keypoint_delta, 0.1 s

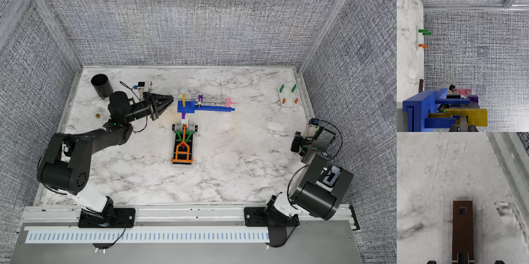R 449 880 447, 19 73 65, 96 0 -27, 44. L -91 698 524, 90 1 44, 2 -100 -1, 8. Camera 923, 2 87 48, 100 -2 0

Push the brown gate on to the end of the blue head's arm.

R502513512503501498495501501 L500500500500505500500496500
